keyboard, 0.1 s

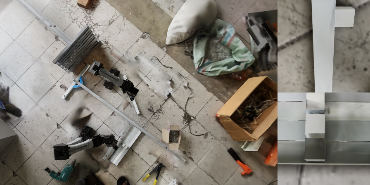R -223 1328 -381, 52 77 -38, -59 0 -81, 17. L -107 1289 105, 0 100 0, -94 1 -35, 62. Camera 1392, -1 100 5, 100 1 0

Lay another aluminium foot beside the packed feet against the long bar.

R> d3 f2 s1 x17 L> f5 w1
